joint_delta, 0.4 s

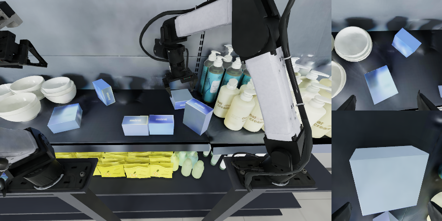R joints 38 128 108 -77 11 28, 336 -81 71, 3 -21 -98, 20 -96 22, 91. L joints 38 53 62 -68 29 33, 213 376 244, 66 -10 -74, -7 -99 7, 71. Camera -165 3 404, 75 -2 -66, -2 -100 1

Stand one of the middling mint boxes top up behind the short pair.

R483488450541497491501 L500500500500500500501
